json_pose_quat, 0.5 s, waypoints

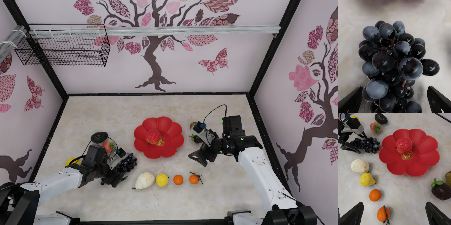R 271 -172 185, 33 67 -66, 85 -51 -9, 91. L 251 165 24, 37 -42 -83, -73 -68 2, 90. Camera -124 -58 889, 64 -1 -77, -2 -100 0
{"right": {"position": [0.271, -0.172, 0.185], "rotation": [0.237, -0.803, -0.433, -0.334], "gripper": 0.091}, "left": {"position": [0.251, 0.165, 0.024], "rotation": [0.126, 0.878, -0.378, 0.267], "gripper": 0.090}}

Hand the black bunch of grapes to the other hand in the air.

{"right": {"position": [0.262, -0.138, 0.194], "rotation": [0.305, -0.753, -0.500, -0.300]}, "left": {"position": [0.257, 0.165, 0.026], "rotation": [0.118, 0.879, -0.370, 0.277], "gripper": 0.031}}
